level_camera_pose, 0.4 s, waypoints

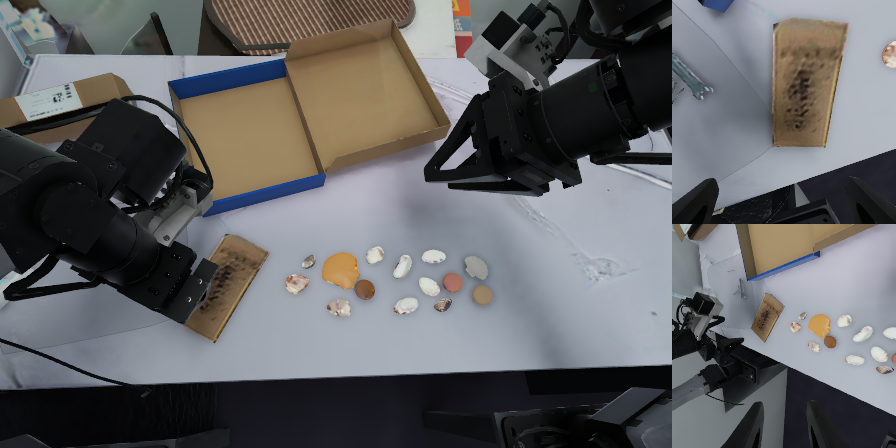R 116 299 193, -59 80 7, 80 58 11, 33. L -185 454 135, 1 100 6, 91 1 -41, 92. Camera 560, 3 91 42, 100 -4 0
R529575298441580507580558511033 L454613284501600506591501459092

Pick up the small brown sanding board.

R515576297428569498569572506032 L457619282499600500590501457092
